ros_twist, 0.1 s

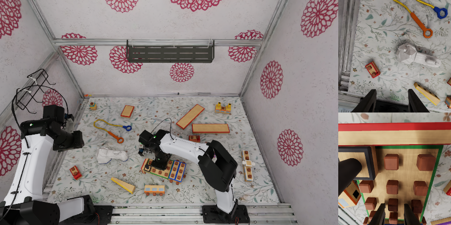R 203 -21 72, 0 0 -100, 94 -33 0, 28. L 237 350 223, 29 6 -95, 20 -98 0, 45. Camera -130 -65 890, 63 1 -77, 0 -100 -1

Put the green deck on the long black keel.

right_twist: {linear: {x: -0.027, y: -0.039, z: -0.077}, angular: {x: -0.23, y: 0.19, z: 0.00}}
right_gripper: {position: 0.027}
left_twist: {linear: {x: 0.000, y: 0.000, z: 0.000}, angular: {x: 0.00, y: 0.00, z: 0.00}}
left_gripper: {position: 0.046}
